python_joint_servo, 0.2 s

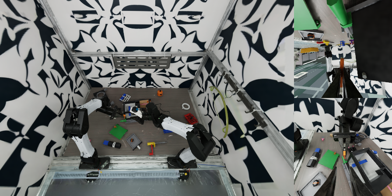R joints 41 86 50 10 -31 -22, 269 47 202, 24 89 -38, 97 -21 13, 30. L joints -5 108 73 -64 64 -70, 299 126 141, -14 -89 -44, 96 -23 15, 7. Camera -129 -46 891, 63 -2 -77, -1 -100 1
right.servo_j([0.717, 1.493, 0.877, 0.172, -0.541, -0.378])
right.gripper.move(0.030)
left.servo_j([-0.079, 1.887, 1.273, -1.119, 1.111, -1.222])
left.gripper.move(0.007)

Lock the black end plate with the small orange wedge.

right.servo_j([0.721, 1.495, 0.876, 0.182, -0.534, -0.373])
left.servo_j([-0.085, 1.866, 1.249, -1.117, 1.158, -1.244])
left.gripper.move(0.000)
